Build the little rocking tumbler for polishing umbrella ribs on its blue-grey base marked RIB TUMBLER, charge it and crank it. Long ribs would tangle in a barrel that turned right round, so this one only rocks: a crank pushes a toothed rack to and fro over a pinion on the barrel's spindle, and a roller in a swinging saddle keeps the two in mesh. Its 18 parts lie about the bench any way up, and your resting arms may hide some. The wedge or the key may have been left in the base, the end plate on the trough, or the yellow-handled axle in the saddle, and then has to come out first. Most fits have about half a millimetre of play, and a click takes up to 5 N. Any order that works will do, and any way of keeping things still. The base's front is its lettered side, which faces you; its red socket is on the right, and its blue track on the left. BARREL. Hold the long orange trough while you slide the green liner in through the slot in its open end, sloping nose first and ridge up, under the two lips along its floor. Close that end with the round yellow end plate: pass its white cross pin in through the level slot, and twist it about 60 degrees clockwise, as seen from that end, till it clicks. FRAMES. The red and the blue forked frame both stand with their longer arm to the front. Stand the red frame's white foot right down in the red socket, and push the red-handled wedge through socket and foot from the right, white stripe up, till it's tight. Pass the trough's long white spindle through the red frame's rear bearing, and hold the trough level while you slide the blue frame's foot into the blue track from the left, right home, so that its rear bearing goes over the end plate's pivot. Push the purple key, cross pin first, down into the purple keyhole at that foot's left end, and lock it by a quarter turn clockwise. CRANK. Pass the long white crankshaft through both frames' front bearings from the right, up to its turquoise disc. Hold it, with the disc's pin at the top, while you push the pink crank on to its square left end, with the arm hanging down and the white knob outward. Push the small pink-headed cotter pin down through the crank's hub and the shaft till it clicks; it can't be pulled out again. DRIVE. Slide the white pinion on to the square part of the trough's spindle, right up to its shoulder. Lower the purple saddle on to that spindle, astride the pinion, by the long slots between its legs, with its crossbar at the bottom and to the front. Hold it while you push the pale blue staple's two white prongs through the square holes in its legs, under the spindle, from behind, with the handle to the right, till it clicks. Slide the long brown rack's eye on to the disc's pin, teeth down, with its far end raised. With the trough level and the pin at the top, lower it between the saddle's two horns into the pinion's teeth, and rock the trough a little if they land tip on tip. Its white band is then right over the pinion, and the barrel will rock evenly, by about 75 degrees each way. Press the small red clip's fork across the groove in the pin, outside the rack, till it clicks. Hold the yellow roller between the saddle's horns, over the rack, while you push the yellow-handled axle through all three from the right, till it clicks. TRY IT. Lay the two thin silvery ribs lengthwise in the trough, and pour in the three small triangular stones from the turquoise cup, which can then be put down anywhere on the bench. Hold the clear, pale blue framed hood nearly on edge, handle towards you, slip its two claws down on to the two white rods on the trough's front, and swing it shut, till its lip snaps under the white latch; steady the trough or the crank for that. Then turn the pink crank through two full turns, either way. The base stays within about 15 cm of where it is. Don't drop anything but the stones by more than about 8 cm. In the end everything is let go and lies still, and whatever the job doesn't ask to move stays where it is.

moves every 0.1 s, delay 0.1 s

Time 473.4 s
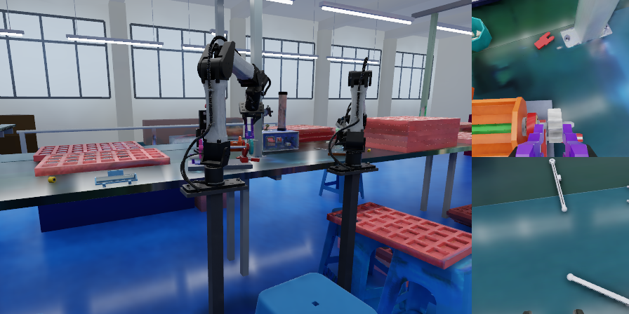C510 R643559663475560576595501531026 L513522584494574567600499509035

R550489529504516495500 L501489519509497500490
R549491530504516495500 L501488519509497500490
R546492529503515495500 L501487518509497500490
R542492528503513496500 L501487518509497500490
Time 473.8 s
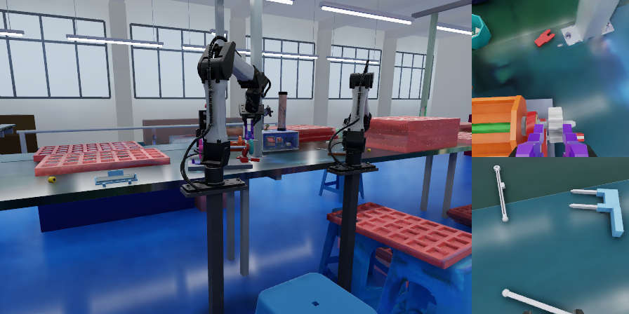C510 R655560671486560579598497520026 L513523584494574567600499509035

R534491522503511497500 L501487518509497500490
R528492520503510498500 L501488517509497500490
R523494519503509498500 L501488514507497500490
R521494519503508498500 L501489510506498499490
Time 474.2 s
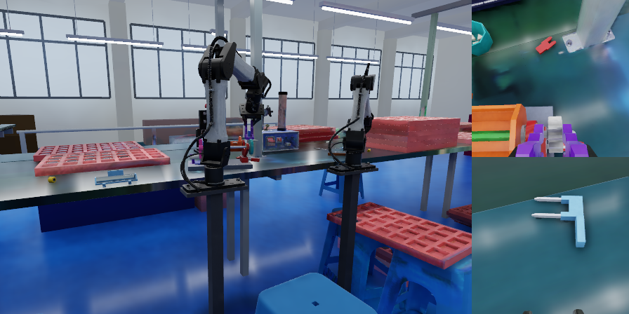C510 R662561676492560580599495514026 L513522587492571570599500511035

R519493518503507498500 L501490506504499499490
R517491515504506498500 L502491504503500499490
R514491515504505498500 L502493503
R511493514503505499500 L502495501
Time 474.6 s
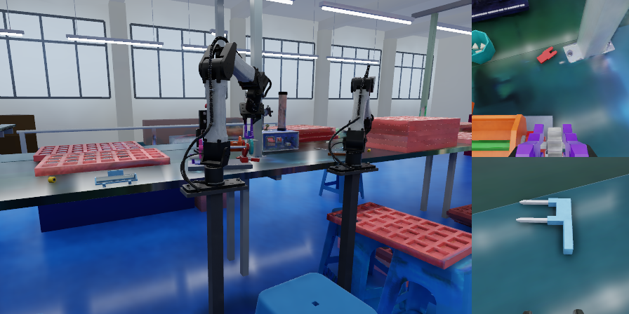C510 R664563678494560580599494512026 L513520589492568573599499512035

R510493515503504499500 L501498500
R508493516503504499500
R507493515503504499500
R507491513503504499500
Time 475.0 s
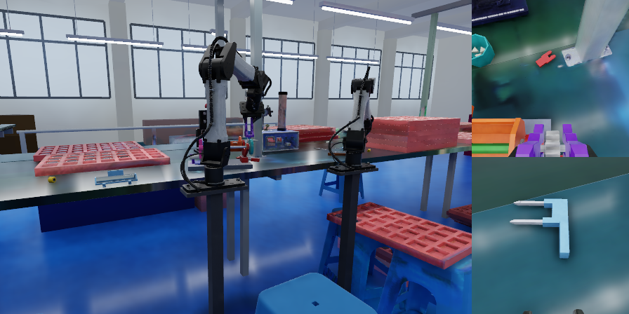C510 R665564680494560580599494512026 L513520589492568573599499512035

R507490511503504499500
R507489510503504499500
R507489510503504499500
R507489510503504499500
R507489510503504499500
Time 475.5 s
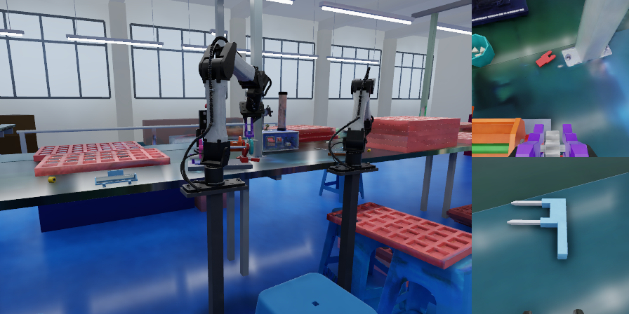C510 R666564681495560580599494511026 L513520589492568573599499512035

R505490509503503499500
R502494506
R500498502
hold
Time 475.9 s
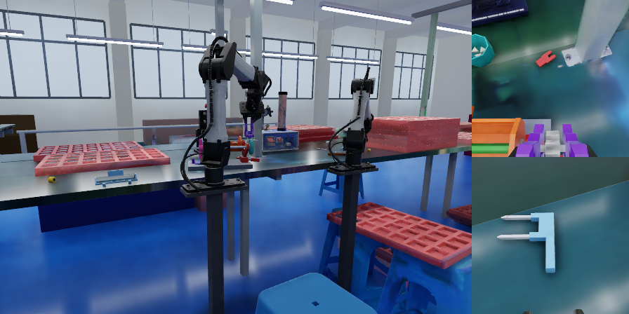C510 R667562683498558581599493508026 L513520589492568573599499512035

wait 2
L501503498
L502506497498500500490
L502509496497499501490
L501509497
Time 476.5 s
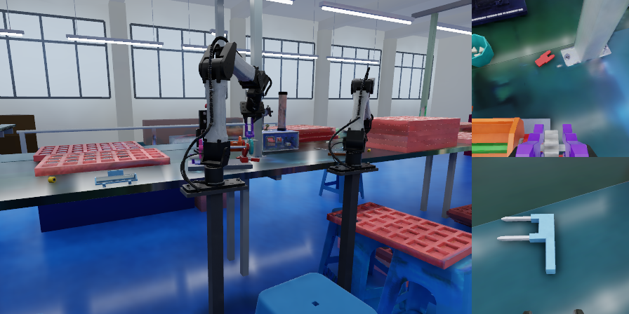C510 R667561683498558582599493508026 L514520589492568573599499512035

L499508497497499501490
L497508498497498501490
L497508498498498501490
L497508498498498501490
L497507498
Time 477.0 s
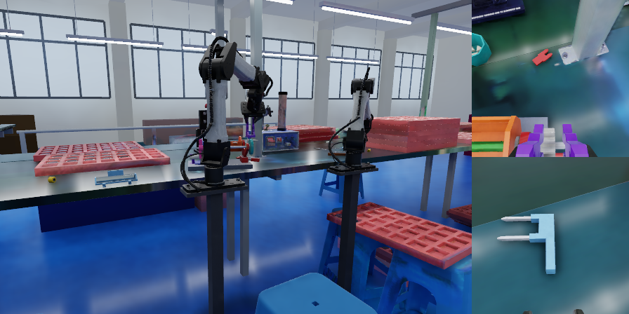C510 R667561683498558582599493508026 L515520589493568573599498512035

L497507498
L497507498
L497505499
L498503499
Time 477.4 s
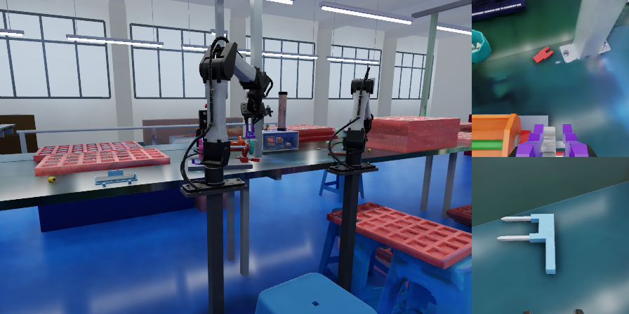C510 R667561683498558582599493508026 L515521589492569572599498513035

L498503499
L498502499
L499502499
L499502499
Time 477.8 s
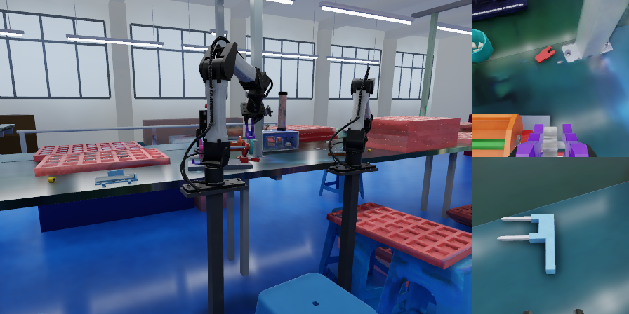C510 R667561683498558582599493508026 L514521588491569572599499513035

L499502499
L500502499
L500502499
L500502499
L500502499
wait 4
L500501501
L501503501
L501504501
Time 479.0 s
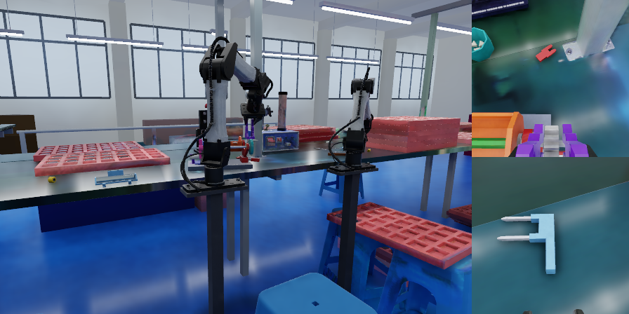C510 R667561683498558582599493508026 L514522588491569572599500513035

L501505501
L500504501500501500490
L500502502
L500500503
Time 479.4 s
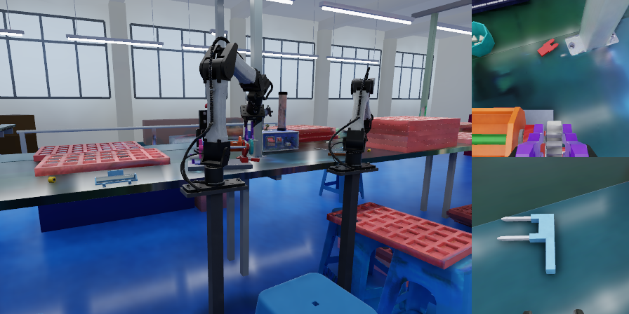C510 R667561683498558582599493508026 L514524587490571570599501513035

L500499504
L498499504
L497498505
L495500505503499500490
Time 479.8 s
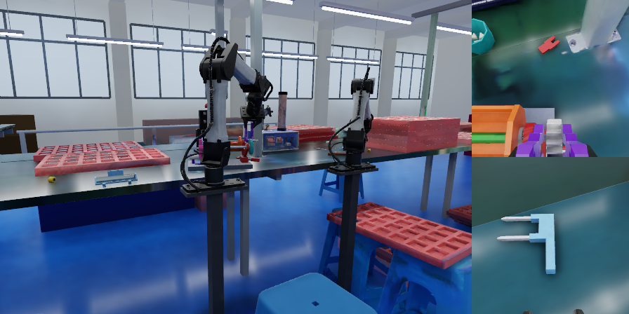C510 R667561683498558582599493508026 L514526587490571570599501513035

L494500504503499501490
L494499504
L491500503502498502490
L489501502501498504490
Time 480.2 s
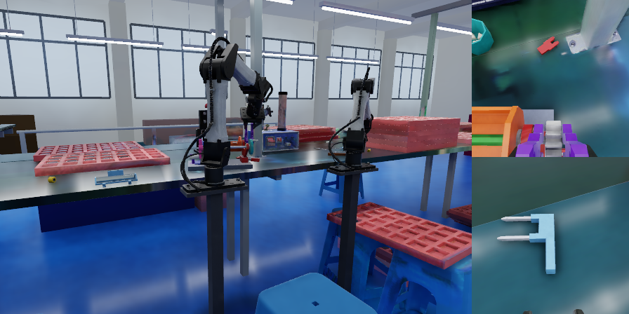C510 R667561683498558582599493508026 L514526587490570571599501513035

L488502501500498504490
L488505500499498504490
L488507499499498504490
L490509499498499503490
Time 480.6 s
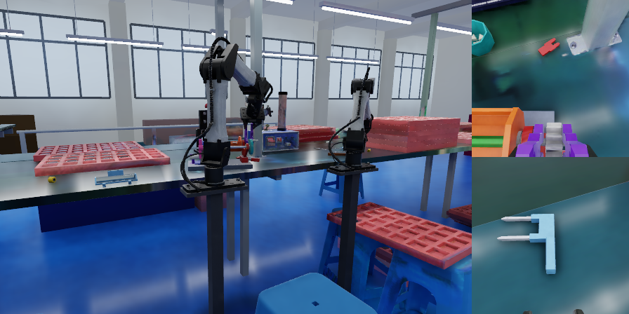C510 R667561683498558582599493508026 L513527588489569571599501514035

L492511498498499502490
L495511497497500502490
L497512497497501501490
L497511497497501501490
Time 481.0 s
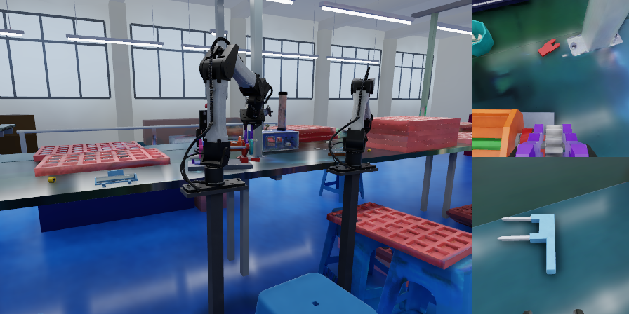C510 R667561683498558582599493508026 L513528588489569572599501514035

L498512498497501500490
L500512498496501500490
L500512498497501500490
L500513499
